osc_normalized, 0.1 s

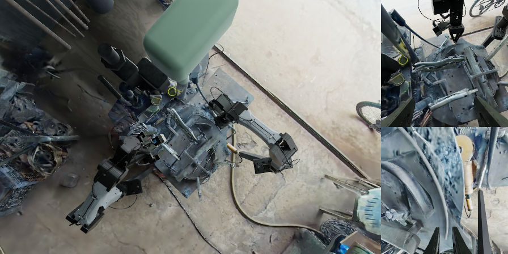R 267 -153 884, -18 31 -93, 40 -84 -36, 18. L 220 137 1144, 25 -66 -71, -93 -36 0, 78. Camera 212 0 2073, 5 0 -100, -16 -99 -1

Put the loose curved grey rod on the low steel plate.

[0.004, 0.001, 0.004, 0.004, -0.003, -0.002, 0.62, 0.000, 0.000, 0.000, 0.000, 0.000, 0.000, -0.68]
